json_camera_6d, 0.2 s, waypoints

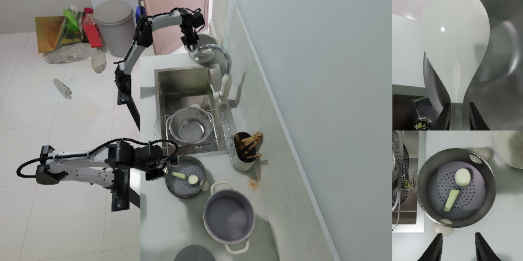R -132 173 885, 49 37 79, 14 86 -49, 40. L -28 -537 1347, 12 33 94, 91 -41 3, 23. Camera 1245, 0 -49 -87
{"right": {"position": [-0.132, 0.173, 0.885], "rotation": [0.863, -0.348, -0.367, 0.138, 0.861, -0.490], "gripper": 0.040}, "left": {"position": [-0.028, -0.537, 1.347], "rotation": [-0.391, -0.850, 0.352, 0.913, -0.408, 0.028], "gripper": 0.023}}

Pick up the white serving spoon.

{"right": {"position": [-0.132, 0.173, 0.885], "rotation": [0.863, -0.348, -0.367, 0.138, 0.861, -0.490], "gripper": 0.040}, "left": {"position": [-0.027, -0.537, 1.345], "rotation": [-0.366, -0.862, 0.351, 0.924, -0.381, 0.028], "gripper": 0.022}}
